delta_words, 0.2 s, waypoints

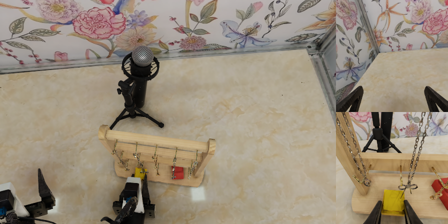R -81 723 113, 8 26 96, 100 0 -8, 30. L -352 624 97, -31 9 95, 94 19 29, 93. Camera 766, -1 92 39, 100 1 0

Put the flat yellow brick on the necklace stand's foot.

R left 1 down 2 away 16 cw 2 close 11 L right 0
